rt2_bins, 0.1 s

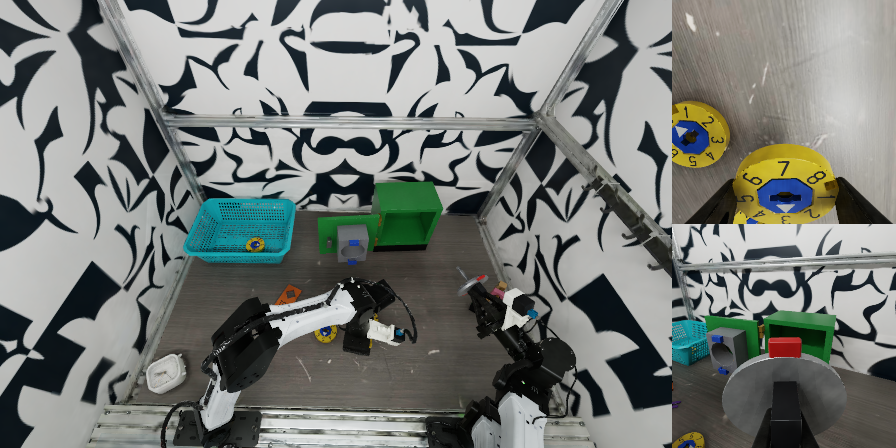R 260 -312 255, 90 44 5, 44 -90 1, 14. L 202 -46 74, -6 -15 -99, -98 19 3, 67. Camera -60 27 873, 65 0 -76, 2 -100 1

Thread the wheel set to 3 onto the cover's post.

0 128 128 128 128 128 128 255 127 140 139 107 130 131 91
